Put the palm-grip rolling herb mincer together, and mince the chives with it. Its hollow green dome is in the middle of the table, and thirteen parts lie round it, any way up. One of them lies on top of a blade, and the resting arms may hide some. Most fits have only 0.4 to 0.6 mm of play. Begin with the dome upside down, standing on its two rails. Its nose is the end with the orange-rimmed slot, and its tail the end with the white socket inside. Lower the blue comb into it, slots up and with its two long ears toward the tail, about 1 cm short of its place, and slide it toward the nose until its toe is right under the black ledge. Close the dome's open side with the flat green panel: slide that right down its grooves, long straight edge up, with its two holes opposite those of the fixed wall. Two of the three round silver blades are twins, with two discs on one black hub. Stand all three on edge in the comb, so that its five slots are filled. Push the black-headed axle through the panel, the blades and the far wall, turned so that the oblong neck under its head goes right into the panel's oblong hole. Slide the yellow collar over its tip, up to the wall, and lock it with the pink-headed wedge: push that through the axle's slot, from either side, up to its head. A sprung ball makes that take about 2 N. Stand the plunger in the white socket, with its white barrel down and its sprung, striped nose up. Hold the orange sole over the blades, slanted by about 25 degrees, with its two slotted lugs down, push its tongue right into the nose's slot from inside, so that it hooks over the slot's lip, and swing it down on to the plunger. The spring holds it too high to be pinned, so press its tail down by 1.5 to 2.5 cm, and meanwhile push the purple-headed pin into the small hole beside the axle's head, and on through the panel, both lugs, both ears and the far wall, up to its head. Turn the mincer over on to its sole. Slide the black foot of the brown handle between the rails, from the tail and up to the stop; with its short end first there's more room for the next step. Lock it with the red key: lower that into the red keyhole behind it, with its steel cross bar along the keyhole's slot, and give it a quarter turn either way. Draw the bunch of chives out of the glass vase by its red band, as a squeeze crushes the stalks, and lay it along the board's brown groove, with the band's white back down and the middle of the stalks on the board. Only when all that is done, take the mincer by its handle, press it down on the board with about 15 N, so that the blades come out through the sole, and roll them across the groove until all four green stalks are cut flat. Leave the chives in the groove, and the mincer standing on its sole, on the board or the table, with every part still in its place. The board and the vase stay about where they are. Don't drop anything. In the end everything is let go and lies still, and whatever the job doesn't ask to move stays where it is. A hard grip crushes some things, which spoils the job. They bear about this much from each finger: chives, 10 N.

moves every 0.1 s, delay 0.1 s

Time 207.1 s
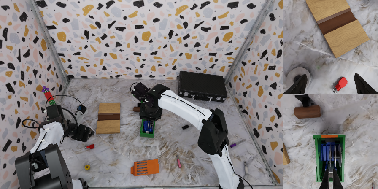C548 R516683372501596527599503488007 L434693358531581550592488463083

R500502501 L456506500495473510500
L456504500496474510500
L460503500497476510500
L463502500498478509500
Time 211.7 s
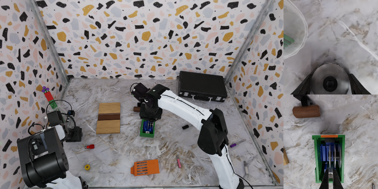C548 R516683372501596527599502488007 L416710362500587550600499503062

L500500499500500500460
L500500500500500500460
L500500500500500500460
hold
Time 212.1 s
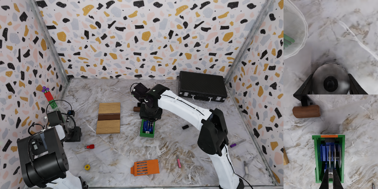C548 R516683372501596527599502488007 L416710362500587550600499503059

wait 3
R509501506499504502528 L500489500
R518502512498508504528 L500477499
R535504520495515507515 L503466504501502500490
R551506527492521510500 L506455510504503501490
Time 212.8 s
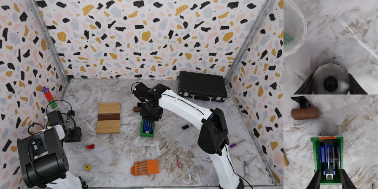C548 R519684374502597526599503484034 L416709361501588548600498503059

R559502527492524513500 L514460521508506501490
R558495525493525516500 L524472525510509500490
R542473519499519520500 L531482527510510499490
R527455516504513523500 L534483531513511498490
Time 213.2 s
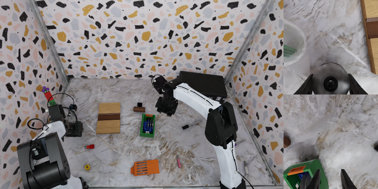C548 R540690385500599517590507458035 L421701366503585552600499496059

R500435506511501522500 L538482535516512497490
R478424498515491520500 L542483537517513496490
R463421489517483517500 L551484535518515495490
R458420486519479514500 L558483534519517494490
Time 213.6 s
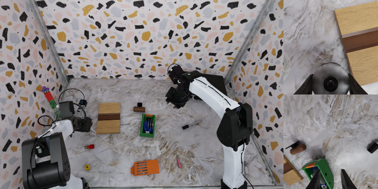C548 R543672389483595528585528456035 L435698376513578561598499481059

R460420480519478512500 L565480531520519493490
R463420476520478511500 L569476530521520492490
R466421472520478510500 L571471526521520490490
R469422468520478510500 L572467523521521488490
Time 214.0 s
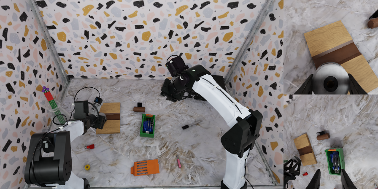C548 R532653385470587538588541477035 L453696382528569567593498463059

R469425465521478510500 L569461519521522486490
R470428463522477510500 L568456515521523484490
R469460472520480509500 L565450511520525483490
R467489485518483509500 L564444508520527482490
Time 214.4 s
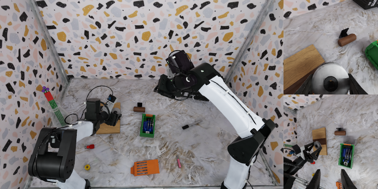C548 R521634375454576546587549506035 L476689385553552567581495441059

R474514496513489507500 L560437505521530481490
R479522505509493506500 L557430503522532480490
R485505507509496507500 L553427496522534481490
R489487505509497508500 L550428489521536482490
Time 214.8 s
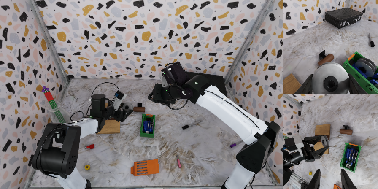C548 R516646373452575545587548513035 L492676387576532556561492421059

R491477502509497509500 L545430480521537483490
R493478499507496507500 L540434474520538484490
R495481496506496506500 L531446473517534488490
R496483495505496505500 L523455475515529491490
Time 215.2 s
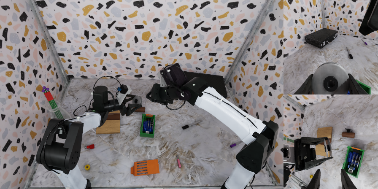C548 R515644375449571548585550515035 L502662383593514535536498407059

R497485496504497505500 L514468481511520494490
R497490497502498503500 L508478487508513496490
R498497498 L505485492506508497490
R499503499 L504487496506505498490
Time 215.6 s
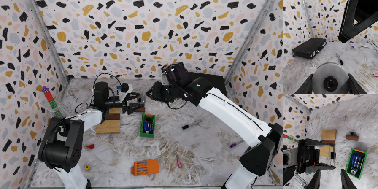C548 R514639374445567550583553519035 L506655378598507519519503402059

R499504499 L503487498505504498490
R500504500 L503488498505503498490
R500504500 L503489499504503499490
R500503500 L502492499503502499490
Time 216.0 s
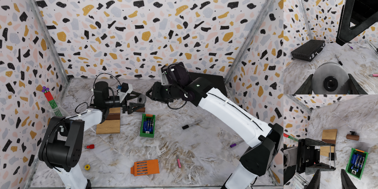C548 R514639374445567550582553520035 L507654378598505517517505402059

R500503500 L501496500
R500503500
R501503501
R501503501
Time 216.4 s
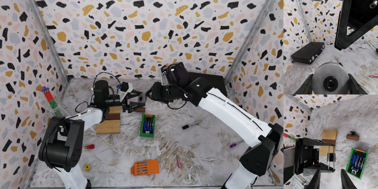C548 R514639374445567550582553520035 L507652378599504515515508401059

R501503501
R500503501
R500502501
R500502501
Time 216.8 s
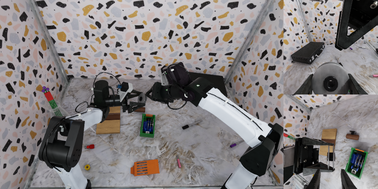C548 R514640374445567549582553520035 L507652378599504515515508401059

hold
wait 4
R496504503501501499500
R492508506501501498500
R492508505
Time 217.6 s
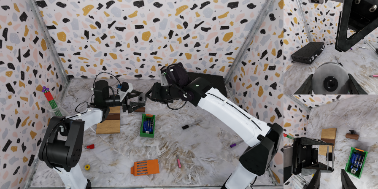C548 R514641374446568549583552519035 L507652378599504515515507401059

R491506507
R493500508503501500500
R493498509504502501500
R492498509504501501500
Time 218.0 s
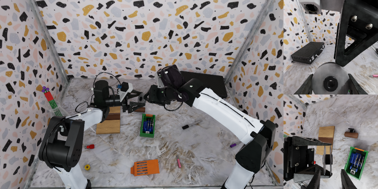C548 R512646375448571547585550518035 L507652378599504515515507401059

R493496507503501502500
R493496507503501502500
R493496508503501502500
R492497508504501502500
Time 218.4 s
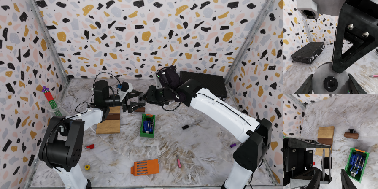C548 R510648376448571547585550518035 L507652378599504515515507401059

R493495507504501502500
R495494505503501502500
R496493504503501502500
R497493504503501502500
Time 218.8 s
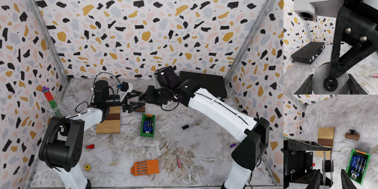C548 R509648377448571548585550519035 L507652378599504515515507401059

R497493504503501502500
R497494504503501502500
R497495503
R498496502
R499497501
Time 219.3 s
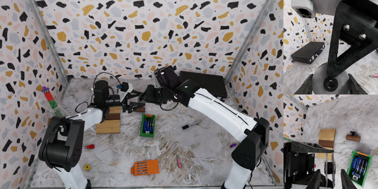C548 R509647378447569550584550519035 L507652378599504515515507401059

hold
hold
R500499500500500500465
R500499500500500500465
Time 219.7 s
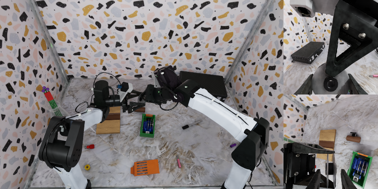C548 R509647378448569550584550519024 L507652378599504515515507401059

R500499500500500500487
R499499500500500500487
R499499500500500500487
hold
hold
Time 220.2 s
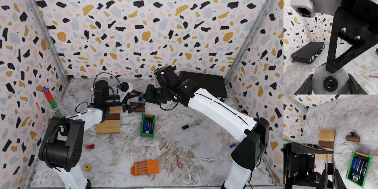C548 R509647378448569550584550519014 L507652378599504515515507401059

hold
hold
L500500500500500500526
L500500500500500500526
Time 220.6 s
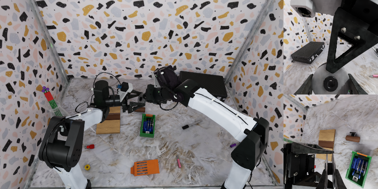C548 R509647378448569550585550519014 L507652378599504515515507401060

L500500500500500500523
hold
R502502500
R502502501
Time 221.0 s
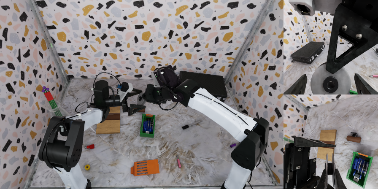C548 R508647378447569550584550519014 L507652378599504515515507401084

R502502500
R502502500
R502502500
R502502500
R502502500
R501502500
R501502499
R501502499
R501502499
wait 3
R500508500498502497490 L487500499
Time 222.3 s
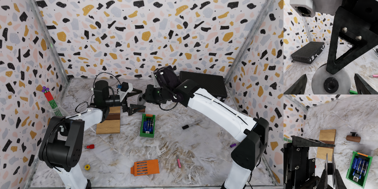C548 R508647378448569550584550519014 L507652378599504515515507401084

R500516501497504494490 L474500498501499500500
R502535501494508488490 L462498495
R502551499491512482490 L453494492
R505560497491515476490 L456496484510498503500
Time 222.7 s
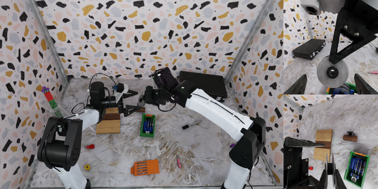C548 R508653378454573551588545514014 L500655379598505518518504402084

R509560496493516473490 L462502476518497506500
R515553495496517471490 L476517469526495511500
R520548494499517470490 L487529469532493515500
R521535495501514473490 L491538471535491519500
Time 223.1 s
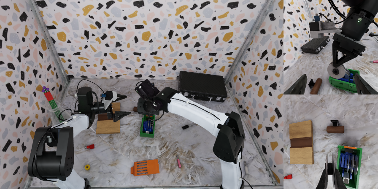C548 R508674376485586549598519498014 L489661370596509526523521405084

R521526495502511477490 L490540478537489521500
R518512498502508484490 L488544487536490520500
R514502500502506490490 L489549494533492518500
R510497501501504494490 L492541501525495512500
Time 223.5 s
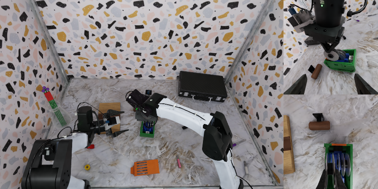C548 R512681375502586550600503491014 L486678361591519536525544414084

R507498500500502495490 L494532506519497507500
R506500499500502496490 L496508510517498504500
R506501499499501496490 L497493510515499502500
R505501499499501496490 L498485509513500501500
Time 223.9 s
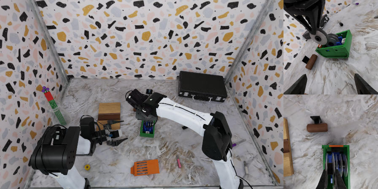C548 R513680375504586551599502489014 L485692360588522541524554419084

R503501499499500497490 L499488506509500500500
R502501499 L499491505507500500500
R501501498 L499492504505500500500
L499495502504500500500
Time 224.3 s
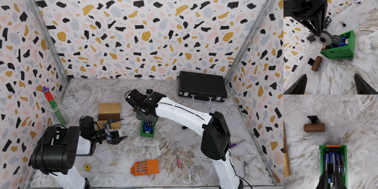C548 R514680375507586551599499488014 L485690361588520542523560423084

L500496501
L500497501
hold
hold
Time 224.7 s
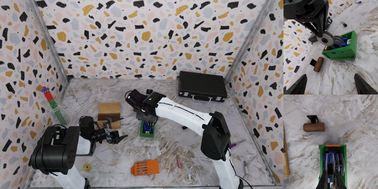C548 R514680375507586551599498489014 L485689362588519543523562425084

hold
R497505499
R495509497
R495509497
R497513498
R500516500
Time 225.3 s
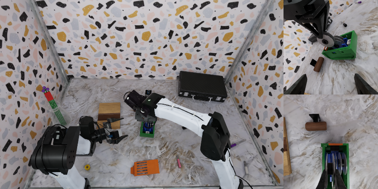C548 R512681374506586551599499490014 L485689362588519543523562425084

R501517501
R500514501
R500513501
R500513501
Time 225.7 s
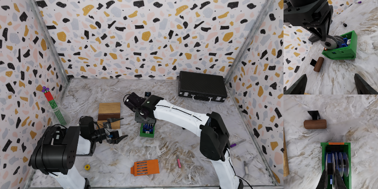C548 R512684374506586551599499490014 L485689362588519543523562425084

R501514500
R501513500
R501510500
R500507501
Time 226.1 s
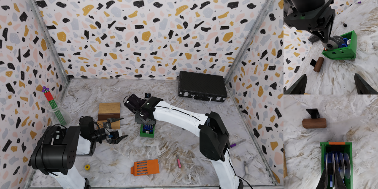C548 R512686374506586551599499489014 L485689362588519543523562425084

R501506501
R501506500
R501506500
R501505500
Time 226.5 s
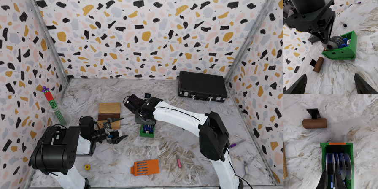C548 R512687374506586551599499489014 L485689362588519543523562425084

R501504500
R501502500
hold
hold
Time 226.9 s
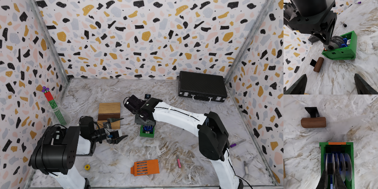C548 R512688374507586551599499489014 L485689362588519543523562425084

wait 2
R499500500
R497500500
R497502501
R496503501
R496504501
R497505501
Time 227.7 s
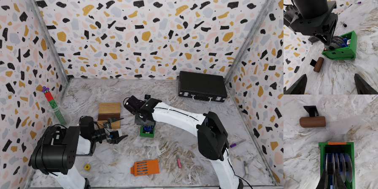C548 R512689374508586550599498489014 L485689362588519543523562425084

R497508501
R499511500
R499511500
R499508500
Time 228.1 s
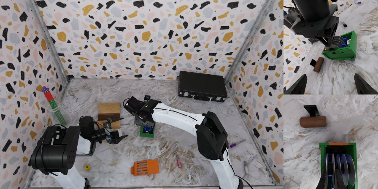C548 R512691374507586551599499489014 L485689362588519543523562425084

R499505500
R499503500
R500501500
R500501499
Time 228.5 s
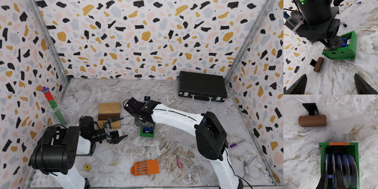C548 R512692374507586551599499489014 L485689362588519543523562425084

R500501499500500500514
R500501499500500500505
hold
hold
hold
